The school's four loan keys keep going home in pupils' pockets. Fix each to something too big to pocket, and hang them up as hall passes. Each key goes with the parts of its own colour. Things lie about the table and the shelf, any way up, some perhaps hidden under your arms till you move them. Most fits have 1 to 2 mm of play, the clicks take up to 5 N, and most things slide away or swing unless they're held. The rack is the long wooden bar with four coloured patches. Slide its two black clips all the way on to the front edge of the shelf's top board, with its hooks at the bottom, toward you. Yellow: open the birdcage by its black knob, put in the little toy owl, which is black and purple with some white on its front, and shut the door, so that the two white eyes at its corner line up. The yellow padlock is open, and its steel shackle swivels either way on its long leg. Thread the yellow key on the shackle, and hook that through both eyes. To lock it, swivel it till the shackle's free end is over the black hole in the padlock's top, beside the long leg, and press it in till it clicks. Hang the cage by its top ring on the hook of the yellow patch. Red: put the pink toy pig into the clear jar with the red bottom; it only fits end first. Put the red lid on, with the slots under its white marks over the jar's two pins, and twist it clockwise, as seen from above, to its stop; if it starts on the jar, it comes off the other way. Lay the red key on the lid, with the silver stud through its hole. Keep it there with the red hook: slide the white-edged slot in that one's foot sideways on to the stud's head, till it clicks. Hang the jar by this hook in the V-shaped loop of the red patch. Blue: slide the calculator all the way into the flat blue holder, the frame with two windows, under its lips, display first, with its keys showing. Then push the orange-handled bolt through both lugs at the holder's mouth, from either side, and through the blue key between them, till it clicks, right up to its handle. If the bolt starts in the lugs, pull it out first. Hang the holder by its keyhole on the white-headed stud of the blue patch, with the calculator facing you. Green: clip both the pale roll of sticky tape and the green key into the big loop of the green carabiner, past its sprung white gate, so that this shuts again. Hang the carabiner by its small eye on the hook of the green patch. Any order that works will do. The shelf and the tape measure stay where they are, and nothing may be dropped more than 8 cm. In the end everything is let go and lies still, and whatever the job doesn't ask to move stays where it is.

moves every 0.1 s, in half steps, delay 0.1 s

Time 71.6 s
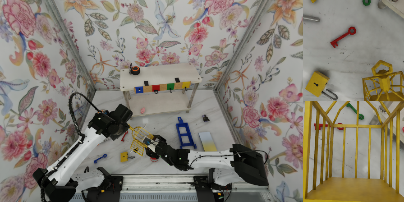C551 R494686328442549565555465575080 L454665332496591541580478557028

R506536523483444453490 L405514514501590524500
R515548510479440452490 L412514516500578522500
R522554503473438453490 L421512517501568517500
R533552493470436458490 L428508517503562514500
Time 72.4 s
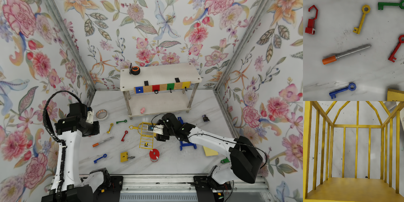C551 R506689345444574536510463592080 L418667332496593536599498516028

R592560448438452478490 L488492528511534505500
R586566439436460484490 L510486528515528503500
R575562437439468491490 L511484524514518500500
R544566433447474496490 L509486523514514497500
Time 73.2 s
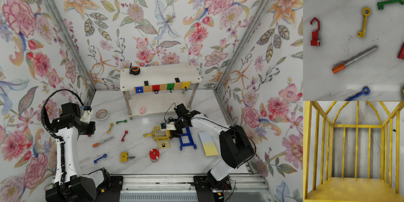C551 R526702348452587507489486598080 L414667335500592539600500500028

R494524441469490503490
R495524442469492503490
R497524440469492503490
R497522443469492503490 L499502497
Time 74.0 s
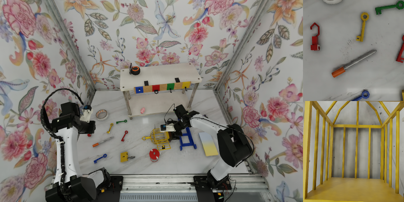C551 R524703344448585498485493599080 L414667336501591541600499499028

R508512477487500494490
R508510484492500494490
R508508491493502496490
R509508494
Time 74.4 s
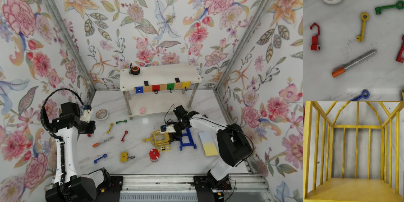C551 R524704342448585494484497599080 L414667336501591541600499499028

R507508497
R507506497
R507506500
R507506500
R507506500
R507506500
R507506500
R507506500
R507506500
R507506500
R513508487494498494514
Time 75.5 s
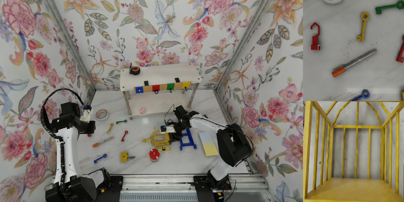C551 R524704341448585493484498599080 L414667336500591541600500500028

R518510476489496491513
R529490481491498492512
R532458499
R535436523508506498500
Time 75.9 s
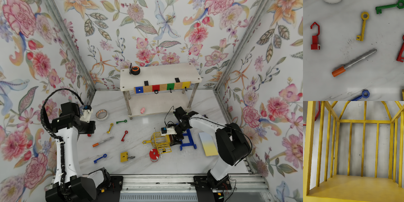C551 R527706337452586485483507598091 L414667336500591541600500500028

R534418542516512501500
R536422548521520502500
R538434544520524499500
R544450539518528495500
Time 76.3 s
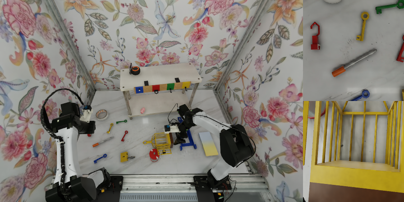C551 R532700337453587484488511599092 L414667336500591541600500500028

R547460538514532493500
R556466535512540486500
R562472529505546482500
R588470530504560476500
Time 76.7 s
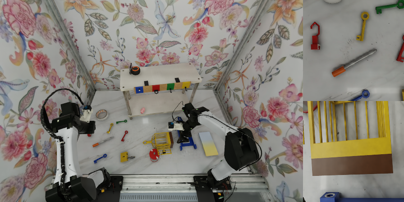C551 R539697338455589489503514599092 L414667336500591541600500500028

R609468534502570472500
R626466545503580471500
R630466553504582469500
R628472571504582469478
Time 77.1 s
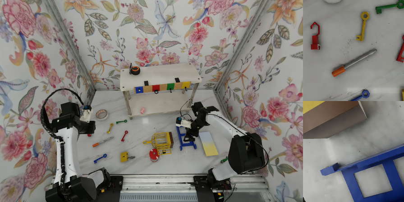C551 R554696340464593495537519591092 L414667336500591541600500500028

R627470587507580468478
R617478602508574469487
R612490603505566470500
R601496601504560472500
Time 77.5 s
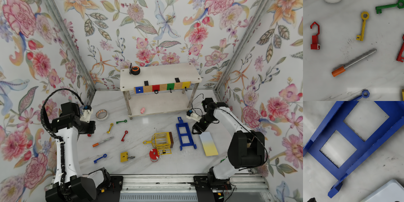C551 R571696350476597500571517569071 L414667336501591541600500500028

R597494600503558473500
R594492601505554474500
R594492601507552476500
R594492601508550474500
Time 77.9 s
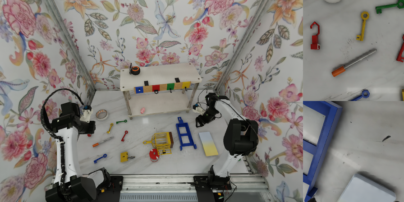C551 R583699362485599498587514546071 L414667336501591540600500500028

R594492601508548474500
R595492604508546474500
R596492605509546475500
R576486577510534478500
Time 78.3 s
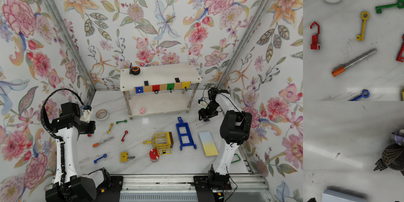C551 R594702375492600496596508526071 L414667336501591540600500500028

R553480547511522483500
R535472523512512486500
R529468524513508487500
R529468529518506488500
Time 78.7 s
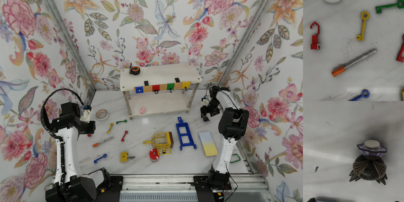C551 R599704379495600494599505516071 L414667336501591540600500500028

R529470532518506488500
R523474530517504489500
R517476525514502493500
R512482518511502495500
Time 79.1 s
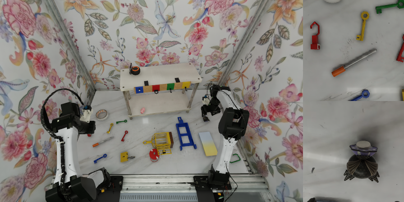C551 R601702381499600497599501515071 L414667336501591540600500500028

R506488509508502498500
R502490504
R499490502
R497492498
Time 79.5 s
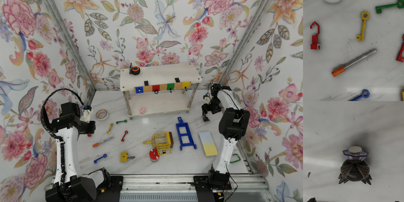C551 R603701383501600500599499514071 L414667336501591540600500500028

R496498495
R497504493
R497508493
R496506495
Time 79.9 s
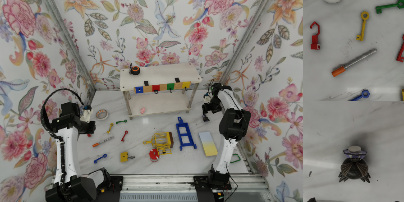C551 R603700383501600502599499513071 L414667336501591540600500500028

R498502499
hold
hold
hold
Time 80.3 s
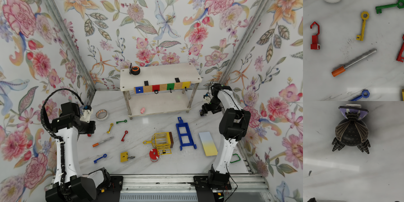C551 R603700383501600501599499513071 L414667336501591540600500500028

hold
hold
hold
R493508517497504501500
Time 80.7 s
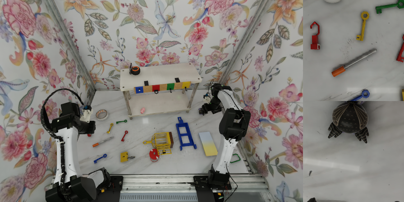C551 R602700383501600501599499513071 L414667336501591540600500500028

R491514532497506501500
R488522540497508501500
R486538532492508502500
R483544522489506502500
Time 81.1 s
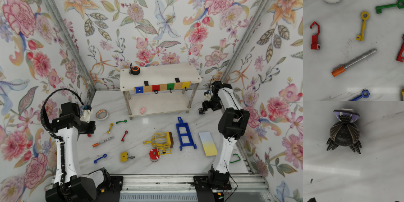C551 R603698388501600505600498510071 L414667336501591540600500500028

R484538521492504502500
R486530517493502503500
R487528516494502501500
R487528516494500501500
